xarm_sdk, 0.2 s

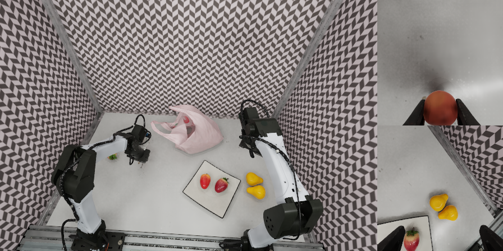R 316 -336 262, 29 -46 -84, -61 -77 21, 92. L 377 199 40, 26 -6 -96, -26 -97 -1, 35. Camera -116 -48 881, 66 2 -75, 5 -100 2
right.set_servo_cartesian([316.1, -335.7, 262.5, 166.0, -30.0, -31.2])
right.set_gripper_position(842)
left.set_servo_cartesian([377.3, 199.0, 40.5, -179.5, -15.6, -15.3])
left.set_gripper_position(324)

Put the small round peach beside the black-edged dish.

right.set_servo_cartesian([316.1, -335.8, 262.4, 166.0, -30.0, -31.2])
right.set_gripper_position(850)
left.set_servo_cartesian([328.7, 182.8, 60.2, -180.8, -19.0, -14.9])
left.set_gripper_position(0)
